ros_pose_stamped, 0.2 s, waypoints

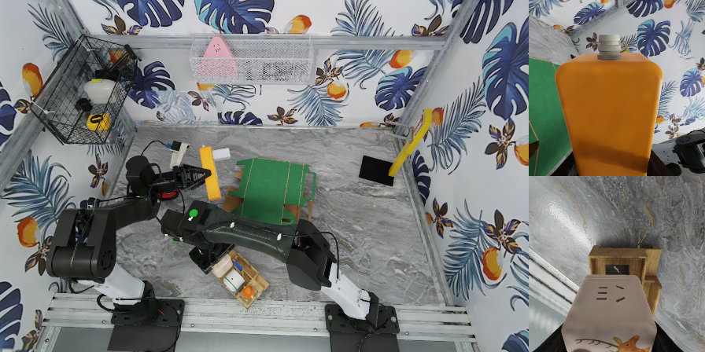R 128 107 116, -3 -3 -100, 76 -65 0, 58. L 344 145 225, 25 -97 -1, -43 -12 89, 49. Camera -116 -43 903, 56 3 -83, 3 -100 -1
right_pose: {position: {x: 0.1277, y: 0.1072, z: 0.1161}, orientation: {x: 0.909, y: 0.417, z: -0.019, w: 0.006}}
right_gripper: {position: 0.0581}
left_pose: {position: {x: 0.3438, y: 0.1446, z: 0.2253}, orientation: {x: 0.708, y: -0.075, z: 0.246, w: 0.658}}
left_gripper: {position: 0.0486}

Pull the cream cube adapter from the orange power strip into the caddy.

right_pose: {position: {x: 0.1299, y: 0.1057, z: 0.1096}, orientation: {x: 0.908, y: 0.418, z: -0.008, w: 0.006}}
right_gripper: {position: 0.0464}
left_pose: {position: {x: 0.3446, y: 0.1442, z: 0.2248}, orientation: {x: 0.708, y: -0.072, z: 0.249, w: 0.657}}
left_gripper: {position: 0.0379}
